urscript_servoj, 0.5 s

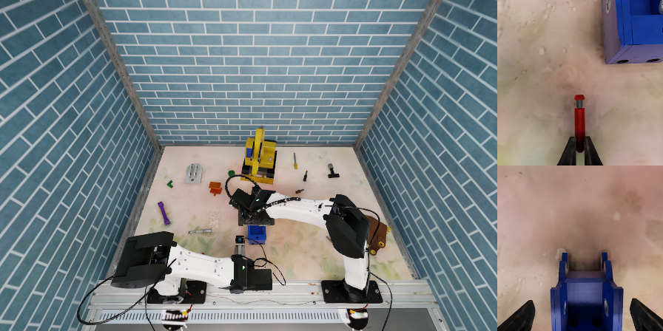R joints 59 114 85 -50 17 56, 254 27 74, 33 1 -94, 3 -100 0, 91. L joints -88 86 40 -43 -30 -88, 88 87 37, 49 -1 -87, -1 -100 0, 9. Camera -130 62 874, 64 -1 -77, 0 -100 1
servoj([1.0367, 1.9911, 1.4815, -0.8697, 0.2924, 0.9799]) # right
rq_move(2) # right
servoj([-1.5438, 1.5075, 0.7054, -0.7536, -0.5156, -1.5354]) # left
rq_move(230) # left

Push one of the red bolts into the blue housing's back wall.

servoj([0.9991, 1.7346, 1.3338, -0.7233, 0.2440, 0.6194]) # right
rq_move(113) # right
servoj([-1.5249, 1.5442, 0.7711, -0.5988, -0.5175, -1.5228]) # left
rq_move(255) # left
